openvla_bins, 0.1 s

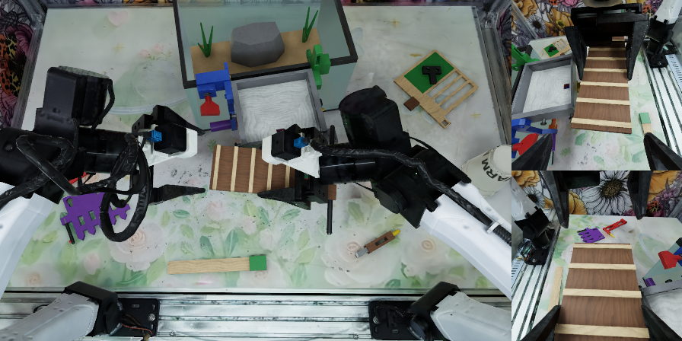R 19 1 639, -89 9 46, 5 -96 28, 72. L -90 -15 609, 85 8 52, 3 98 -20, 87. Camera 844, -2 -34 -94

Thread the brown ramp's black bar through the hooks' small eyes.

128 128 128 128 128 128 84 130 127 129 127 128 130 236
